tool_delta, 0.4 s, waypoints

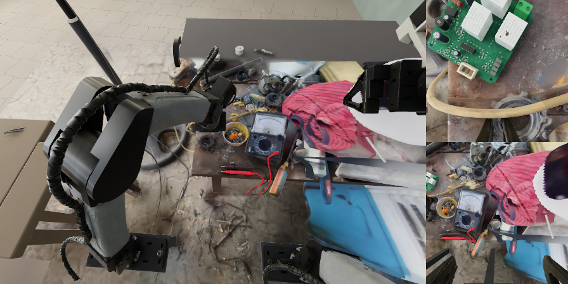R 282 241 202, 3 87 49, 100 -1 -5, 93. L -18 548 348, 0 93 38, 100 1 -1, 13. Camera 564, -2 89 46, 100 2 0

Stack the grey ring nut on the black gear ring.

R500500500500500500501 L497497488500499500487
